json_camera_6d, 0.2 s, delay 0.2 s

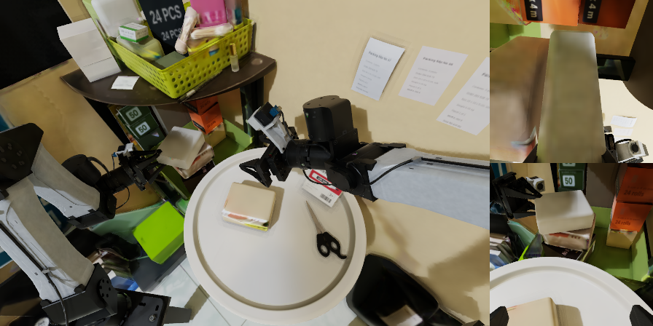R 23 -25 504, -75 -6 65, 49 -70 51, 94. L -239 -14 620, 81 -48 33, -7 -65 -76, 40. Camera 567, -7 -58 -81
{"right": {"position": [0.023, -0.025, 0.504], "rotation": [-0.432, -0.707, -0.560, 0.494, -0.705, 0.509], "gripper": 0.094}, "left": {"position": [-0.239, -0.014, 0.620], "rotation": [-0.583, -0.589, 0.559, -0.074, -0.646, -0.759], "gripper": 0.040}}

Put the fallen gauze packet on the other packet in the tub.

{"right": {"position": [0.027, -0.029, 0.499], "rotation": [-0.439, -0.691, -0.574, 0.499, -0.719, 0.484], "gripper": 0.095}, "left": {"position": [-0.238, -0.017, 0.622], "rotation": [-0.581, -0.595, 0.556, -0.071, -0.643, -0.763], "gripper": 0.033}}
